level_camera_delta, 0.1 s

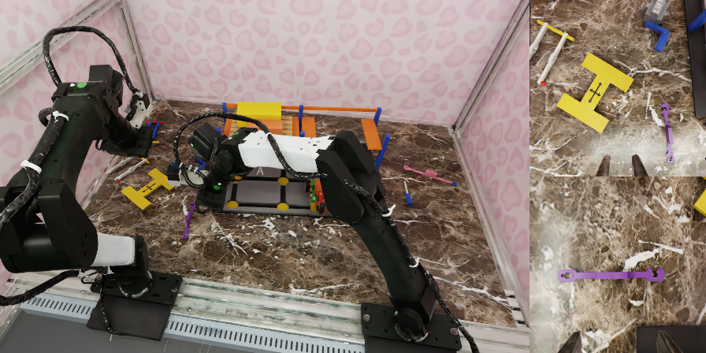R -158 668 520, -47 88 4, 5 -2 100, 52. L -293 538 567, 7 91 42, 99 0 -16, 16. Camera 746, 0 74 67, 100 0 0

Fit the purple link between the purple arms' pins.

R486509497498499504502 L500500500500500500499
